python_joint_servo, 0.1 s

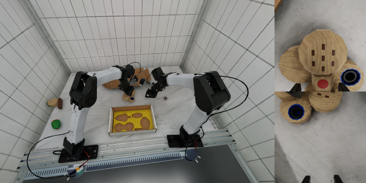R joints 25 93 58 -31 -20 -36, 326 -130 68, 25 45 -86, 86 -50 -1, 29. L joints -38 127 105 -57 1 10, 371 11 52, 14 -13 -98, -75 -66 -2, 44. Camera -164 -1 675, 66 -7 -75, -11 -99 0
right.servo_j([0.436, 1.632, 1.015, -0.534, -0.347, -0.629])
right.gripper.move(0.029)
left.servo_j([-0.663, 2.209, 1.832, -1.001, 0.019, 0.183])
left.gripper.move(0.044)

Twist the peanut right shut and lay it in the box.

right.servo_j([0.436, 1.634, 1.024, -0.535, -0.348, -0.629])
right.gripper.move(0.027)
left.servo_j([-0.668, 2.221, 1.822, -0.971, 0.023, 0.172])
left.gripper.move(0.045)
